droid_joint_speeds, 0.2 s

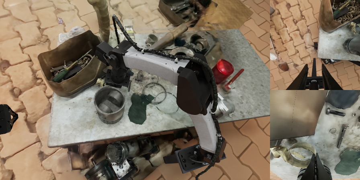R joints 37 134 112 -63 0 59, 378 -31 39, 7 5 -100, -38 -92 -7, 4. L joints -4 63 67 -69 -1 -2, 244 299 215, 41 -2 -91, -4 -100 0, 35. Camera 53 46 623, 43 -24 -87, -27 -96 13

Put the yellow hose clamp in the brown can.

[-0.01, -0.04, 0.49, -0.52, 0.00, 0.00, 0.99, 0.00, 0.00, 0.00, 0.00, 0.00, 0.00, 0.61]
